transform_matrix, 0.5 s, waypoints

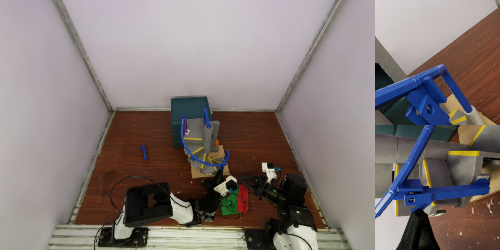R 195 -196 163, 59 74 -31, -7 -34 -94, 0. L 227 -104 149, 93 -37 0, -32 -80 -51, 0. Camera -110 35 874, 64 1 -77, 2 -100 0
right matrix: 0.803 -0.067 0.592 0.195 -0.576 -0.337 0.744 -0.196 0.150 -0.939 -0.309 0.163; gripper: 0.000
left matrix: -0.190 -0.323 0.927 0.227 -0.476 -0.795 -0.375 -0.104 0.859 -0.513 -0.003 0.149; gripper: 0.000

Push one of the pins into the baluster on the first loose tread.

right matrix: 0.803 -0.063 0.593 0.195 -0.576 -0.338 0.744 -0.196 0.154 -0.939 -0.308 0.163
left matrix: -0.194 -0.339 0.921 0.231 -0.466 -0.794 -0.390 -0.103 0.863 -0.505 -0.004 0.154
